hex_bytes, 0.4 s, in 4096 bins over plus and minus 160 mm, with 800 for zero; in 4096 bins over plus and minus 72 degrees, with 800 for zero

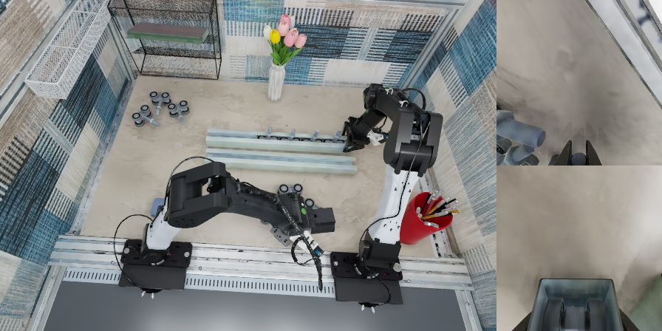R 369 850 599, -26 97 0, -5 -1 -100, 55. L 136 854 284, 7 96 28, -69 25 -68, 11. Camera 877, 1 86 51, 100 -2 0

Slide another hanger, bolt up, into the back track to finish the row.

80080080080080080080B59E7D65E3863854661FFF
